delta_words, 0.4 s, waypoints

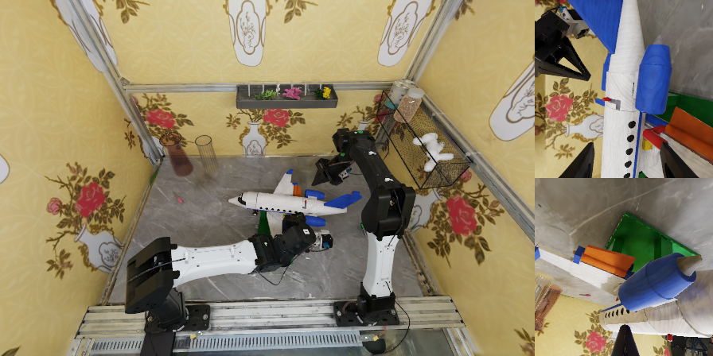R 182 654 519, -55 84 -3, 32 18 -93, 0. L 106 651 350, 39 47 79, 1 86 -52, 55. Camera 849, 0 77 64, 100 0 0

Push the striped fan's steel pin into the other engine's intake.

R right 22 up 14 away 28 tipaway 15 ccw 8 tipright 4 L left 56 up 32 near 3 tipnear 6 ccw 10 tipright 3 open 1
